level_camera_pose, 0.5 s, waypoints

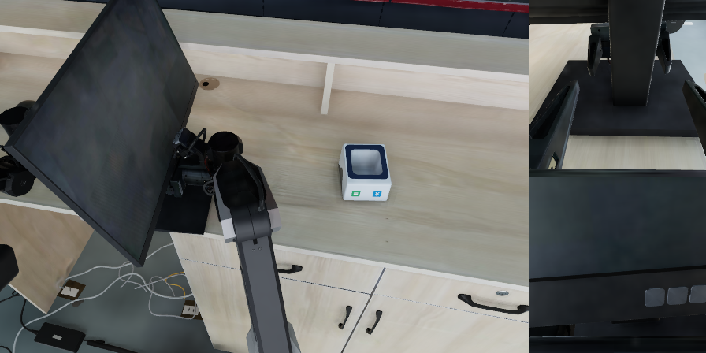R -249 618 538, -99 1 12, 12 5 99, 78. L -327 594 546, 100 0 -9, -9 0 -100, 80. Camera 690, -1 77 64, 100 1 0
R438655385401501512512505599078 L418648387600500491491500400080

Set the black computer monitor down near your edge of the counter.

R461654382401499513513504599079 L446646382599500488488501401081
